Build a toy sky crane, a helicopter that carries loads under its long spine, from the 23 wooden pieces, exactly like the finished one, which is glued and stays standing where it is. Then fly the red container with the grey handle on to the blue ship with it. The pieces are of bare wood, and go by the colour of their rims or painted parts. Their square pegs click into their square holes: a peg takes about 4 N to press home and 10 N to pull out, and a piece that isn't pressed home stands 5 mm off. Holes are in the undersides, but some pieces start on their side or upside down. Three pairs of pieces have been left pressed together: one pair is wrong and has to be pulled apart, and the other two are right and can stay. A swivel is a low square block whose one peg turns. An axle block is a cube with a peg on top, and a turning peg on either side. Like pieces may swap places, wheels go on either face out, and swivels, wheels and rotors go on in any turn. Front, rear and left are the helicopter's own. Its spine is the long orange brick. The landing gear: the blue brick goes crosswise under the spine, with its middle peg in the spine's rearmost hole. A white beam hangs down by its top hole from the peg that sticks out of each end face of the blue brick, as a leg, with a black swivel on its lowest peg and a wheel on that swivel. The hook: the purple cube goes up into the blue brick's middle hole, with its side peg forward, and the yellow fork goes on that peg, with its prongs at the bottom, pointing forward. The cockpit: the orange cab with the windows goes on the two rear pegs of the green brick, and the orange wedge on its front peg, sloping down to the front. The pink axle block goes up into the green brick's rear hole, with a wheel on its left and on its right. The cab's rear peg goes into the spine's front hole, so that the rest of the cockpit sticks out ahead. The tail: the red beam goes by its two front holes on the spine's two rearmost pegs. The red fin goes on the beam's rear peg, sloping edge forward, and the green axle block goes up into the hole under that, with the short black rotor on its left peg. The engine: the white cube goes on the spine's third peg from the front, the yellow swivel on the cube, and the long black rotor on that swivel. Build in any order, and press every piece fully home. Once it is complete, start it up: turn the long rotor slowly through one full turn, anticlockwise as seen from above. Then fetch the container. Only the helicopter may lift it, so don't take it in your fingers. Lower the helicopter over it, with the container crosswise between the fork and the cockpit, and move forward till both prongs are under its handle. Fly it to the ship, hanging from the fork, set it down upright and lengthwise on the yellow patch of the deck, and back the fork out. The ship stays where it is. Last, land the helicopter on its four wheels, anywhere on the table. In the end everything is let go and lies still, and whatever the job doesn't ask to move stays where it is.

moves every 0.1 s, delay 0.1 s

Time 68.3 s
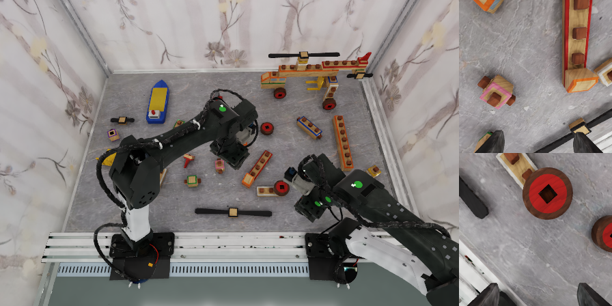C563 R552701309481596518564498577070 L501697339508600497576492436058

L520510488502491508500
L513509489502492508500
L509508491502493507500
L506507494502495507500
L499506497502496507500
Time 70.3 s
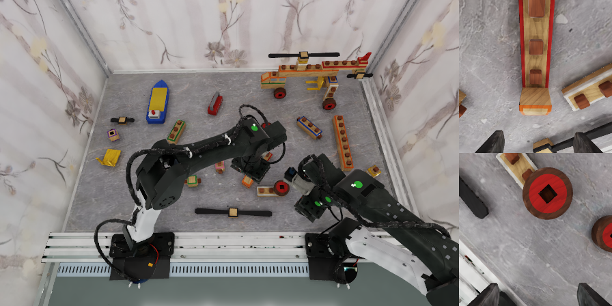C563 R552701309481596518564498577070 L512705333501600499582499443058

hold
hold
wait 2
L500508499
L499516499
L499517499
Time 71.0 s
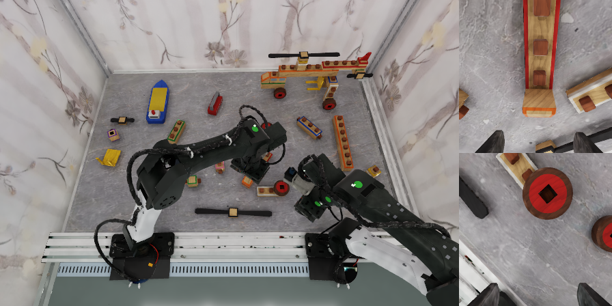C563 R552701309481596518564498577070 L512706333499600500582501443058

L501518500
L504515502
L504515502
L504512502
L504511502
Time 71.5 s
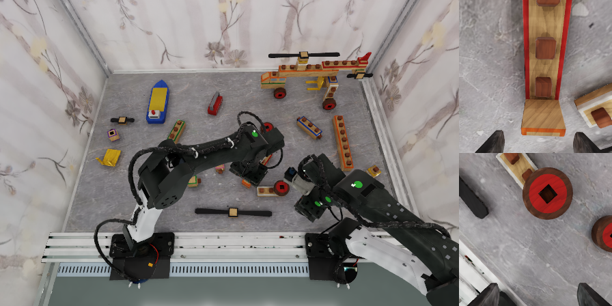C563 R552701309481596518564498577070 L511713333498600499582501443058

L503510501
L502511501
L502511500
L503510501
L503507501
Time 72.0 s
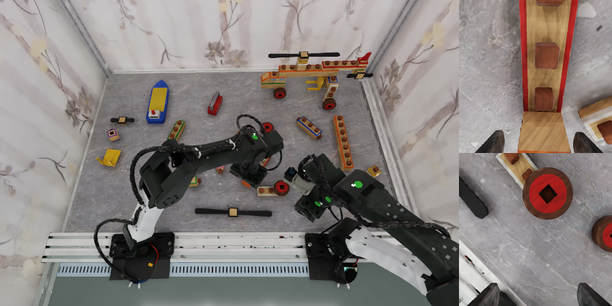C563 R552701309481596518564498577070 L511716333499600499582501443058

L502504500
L502503500
L501502500
L501502499
hold
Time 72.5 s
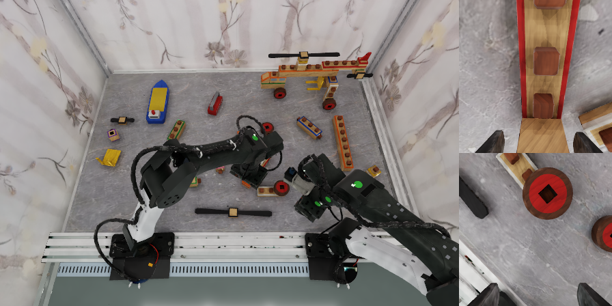C563 R552701309481596518564498577070 L511717333499600500582501443058

hold
hold
hold
hold
hold
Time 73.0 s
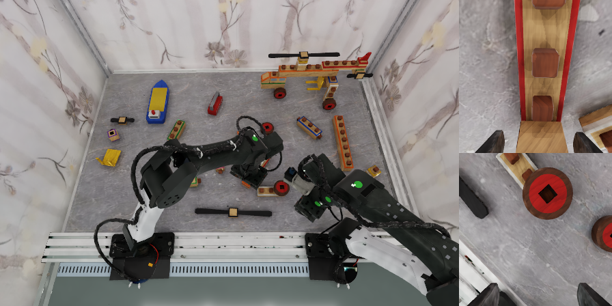C563 R552701309481596518564498577070 L511718333499600500582501443058

hold
L500499500499500500460
L500499500500500500460
L500499500500500500460
L500499500500500500470
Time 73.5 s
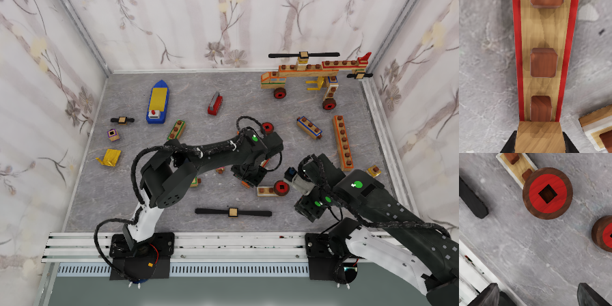C563 R552701309481596518564498577070 L511718333499600500582500443030

L500499500500500500470
L500499500500500500470
L500487500
L500475500
L500461496501500496490
L502451492504501492490
L501458492504501492490
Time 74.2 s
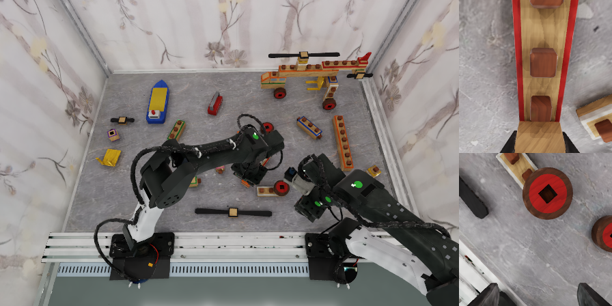C563 R552701309481596518564498577070 L511713332500600500582500443030

L500455486505501487490
L497458481506501484490
L497466482505501485490
L502461483507502481490
L505459483509503477490
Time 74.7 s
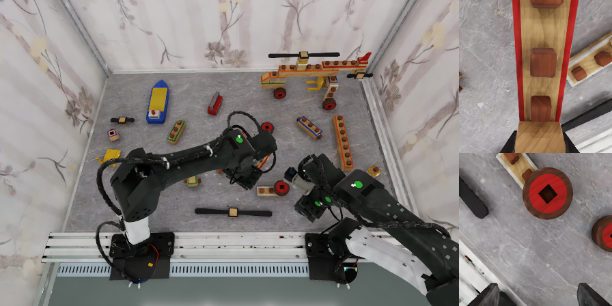C563 R552701309481596518564498577070 L508700325511599504581493441030

L504468486507502481490
R495498497498498504488 L504465484508502478490
R491497494496497508488 L505463483508503474490
R484493489493494513493 L498464477508504472490
R478489486491492518500 L498460475509505469490
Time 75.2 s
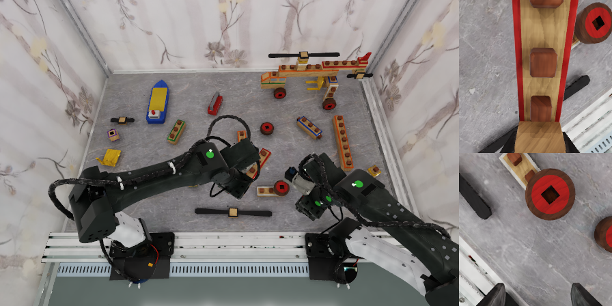C563 R551701308476596515564504577059 L502690315533594510576480438031

R474485484491490521500 L501461477510505468490
R472481483491489524500 L502465477509505468490
R471476483492488525500 L511469483508506468490
R471472484493488526500 L519471489508506467490
R471468484495488527500 L532470496509507466490
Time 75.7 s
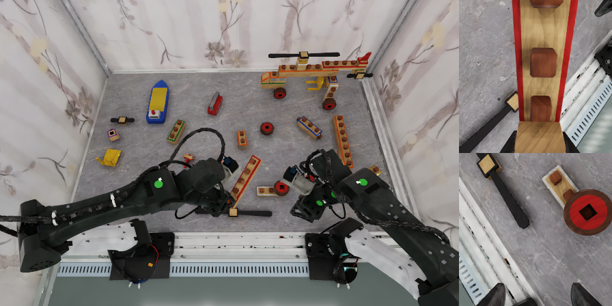C563 R543697304453588503554526580059 L497683304560579513563463432031

R472464485496488528500 L539467499509507466490
R473460486498488529500 L542461500510508464490
R475458487498488529500 L541455500511509462490
R477455488500489530500 L536450498512509461490
R478453488500489530500 L532445495513510461490
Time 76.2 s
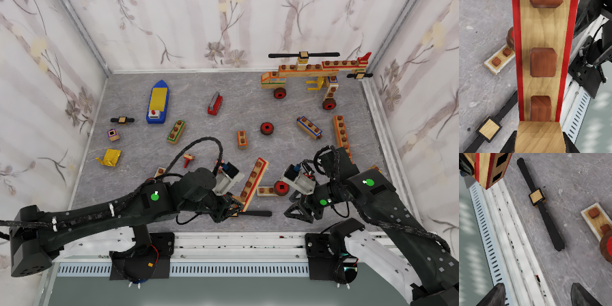C563 R537688302431572496538541583059 L504684303578562511549452427031

R481451489502490530500 L527441493513510460490
R482449489502490531500 L522439490514510460490
R485447490503491531500 L516438488514510461490
R488448489504491530500 L511437487514510462490
R491457491504492524500 L508441490512508468490
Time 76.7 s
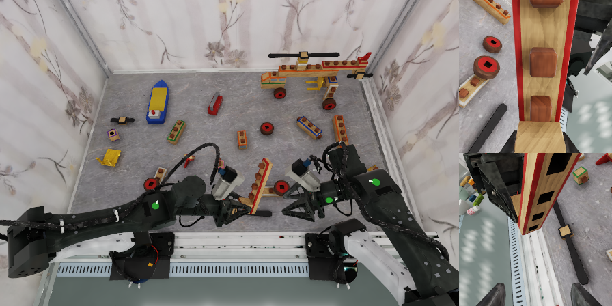C563 R532676300412548492519548586059 L510679299593536507526446420031

R493459491504493522500 L505445491511506472490
R494462491503494520500 L503449492511505475490
R495463492503495519500 L501454493510505477490
R496469494503496516500 L501459494509504480490
R493476495502496512500 L501462495508503483490
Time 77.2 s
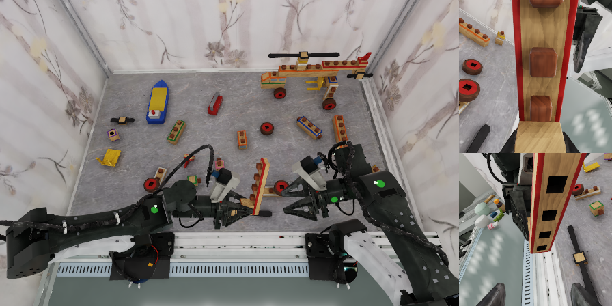C563 R530667299405529490505546589059 L510672297598519503513447416031

R491482495501497509500 L501464497507502485490
R490487495499497507500 L501467497507502486490
R489491495497497505500 L501468497506502487490
R489492499496498504500 L500469497506502487490
R489493499497499503500 L500472498506502488490
